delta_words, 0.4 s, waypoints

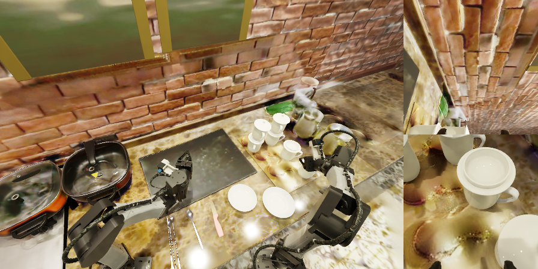R 529 712 513, -4 65 76, 100 0 6, 47. L -56 647 480, 11 2 99, 1 -100 2, 40. Camera 900, 1 72 69, 100 -1 0

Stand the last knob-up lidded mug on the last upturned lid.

R right 103 down 5 near 59 tipaway 1 ccw 13 L tipaway 0 open 1
